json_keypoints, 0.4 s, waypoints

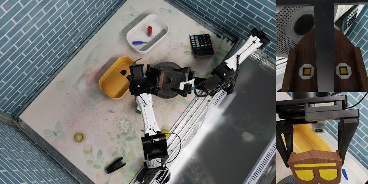R 175 -75 235, 89 42 -19, 45 -70 56, 93. L 236 -45 206, -21 -72 -66, 40 -68 62, 84. Camera 72 344 1417, 17 -21 -96, -79 -62 0
{"right": {"points": [68.4, -125.6, 257.9, 149.6, -35.9, 203.6, 200.3, -114.8, 266.4]}, "left": {"points": [261.4, 41.9, 285.2, 257.1, -80.0, 238.0, 215.8, -9.4, 173.9]}}

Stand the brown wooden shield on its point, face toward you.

{"right": {"points": [68.5, -135.4, 222.7, 155.5, -55.5, 162.3, 200.9, -133.3, 231.0]}, "left": {"points": [261.6, 41.8, 285.0, 249.0, -66.0, 225.0, 224.0, -23.5, 186.5]}}
